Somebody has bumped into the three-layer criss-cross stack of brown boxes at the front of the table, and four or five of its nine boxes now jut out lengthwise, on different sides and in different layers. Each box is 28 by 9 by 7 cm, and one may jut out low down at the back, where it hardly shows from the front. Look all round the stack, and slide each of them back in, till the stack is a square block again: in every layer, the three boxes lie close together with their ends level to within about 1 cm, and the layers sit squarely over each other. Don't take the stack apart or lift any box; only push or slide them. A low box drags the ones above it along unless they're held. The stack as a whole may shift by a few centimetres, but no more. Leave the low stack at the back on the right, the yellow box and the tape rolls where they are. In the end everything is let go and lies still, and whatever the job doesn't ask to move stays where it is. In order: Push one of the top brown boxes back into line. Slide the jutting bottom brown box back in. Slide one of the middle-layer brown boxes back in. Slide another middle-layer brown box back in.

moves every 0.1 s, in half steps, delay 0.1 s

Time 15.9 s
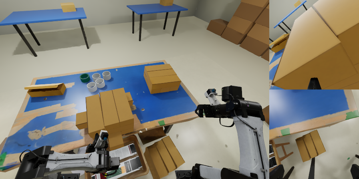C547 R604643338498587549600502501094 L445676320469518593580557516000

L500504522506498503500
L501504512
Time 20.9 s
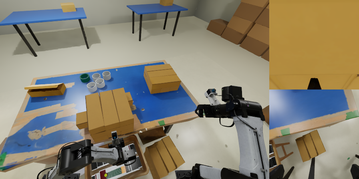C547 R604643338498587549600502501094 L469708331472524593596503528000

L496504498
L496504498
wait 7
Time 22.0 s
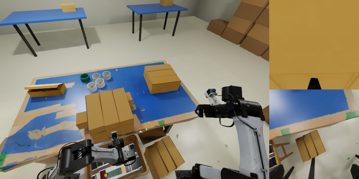C547 R604643338498587549600502501094 L468708330472524593596504528000

R477504522512478499500 L517504472496508500500
R464506534520466498500 L519502452496512500500
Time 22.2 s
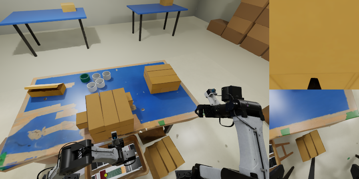C547 R604645339497587548600502502094 L468708330471524593596506528000

R453498545528454497500 L523498436494516497500
R444494550534448498500 L510490427491518491500
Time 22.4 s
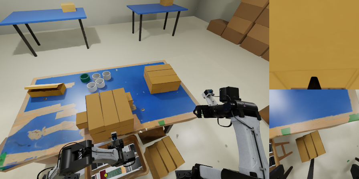C547 R601647341493586551599502511094 L468709327474524593597507525000

R442490556537446496500 L492480429485516486500
R440490556539446496500 L470466442482512478500
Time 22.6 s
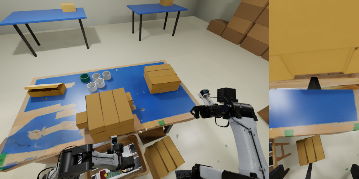C547 R598648344487583554597500522094 L466710321478526594597511520000

R437488557541444496500 L471454451481510470500
R440486556541446496500 L468458458480510466500
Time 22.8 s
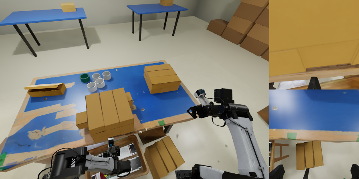C547 R594650347481580557594498534094 L461707318480530593598508519000

R438484553543444497500 L470468462480510466500
R436486553542444499500 L468476466477512467500
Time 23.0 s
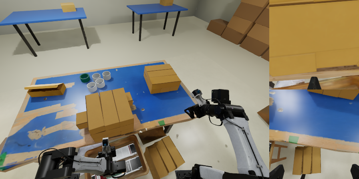C547 R591651351475576560589494545094 L456704316482535592598503518000

R434488551542444499500 L471476471477512467500
R432490549542444499500 L471478475477512467500
